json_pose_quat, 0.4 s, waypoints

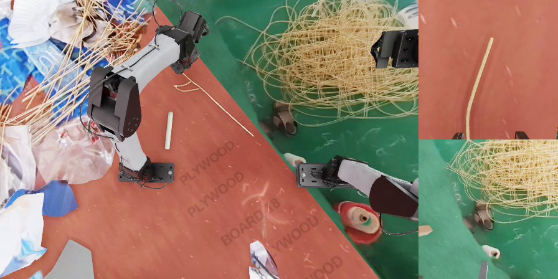R 272 -352 318, 49 1 -87, 1 -100 0, 92. L 392 187 56, 28 25 -93, 68 -73 1, 35. Camera -5 -6 844, 15 11 -98, 2 -99 -11
{"right": {"position": [0.272, -0.352, 0.318], "rotation": [0.003, -0.967, -0.006, -0.256], "gripper": 0.092}, "left": {"position": [0.392, 0.187, 0.056], "rotation": [0.064, -0.913, -0.359, -0.181], "gripper": 0.035}}

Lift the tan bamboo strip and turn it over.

{"left": {"position": [0.378, 0.195, 0.037], "rotation": [0.076, -0.916, -0.357, -0.167], "gripper": 0.034}}
